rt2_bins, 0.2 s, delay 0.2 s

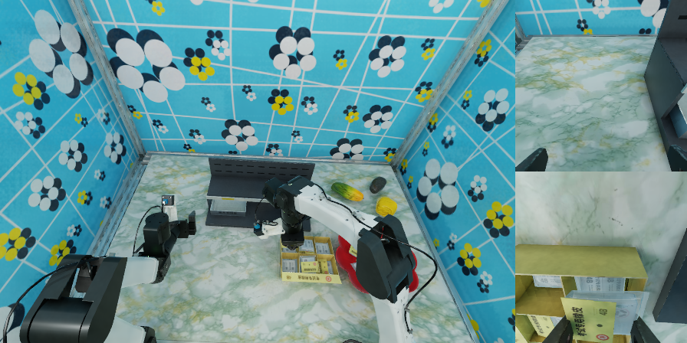R 314 -74 71, -4 -13 -99, 100 0 -4, 43. L 388 304 82, 92 2 -40, 3 -100 1, 93. Camera -51 45 797, 67 0 -74, 3 -100 3

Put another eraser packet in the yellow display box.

0 128 126 125 128 128 128 147 128 128 128 128 128 128 0
